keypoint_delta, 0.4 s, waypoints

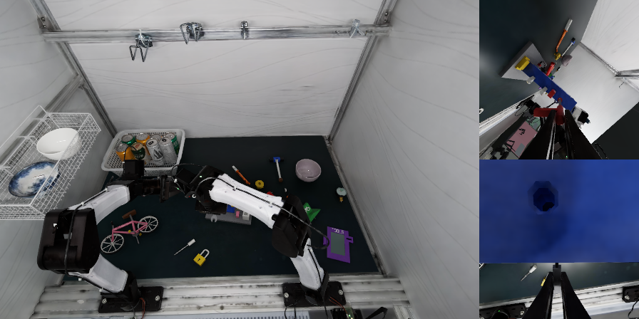R -91 726 389, 5 96 26, 99 -1 -14, 10. L -216 716 478, 91 33 26, 10 -77 63, 12. Camera 879, 0 76 65, 100 1 0

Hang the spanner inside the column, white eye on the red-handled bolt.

R503499511503499499493500500 L500500500500503497500496504
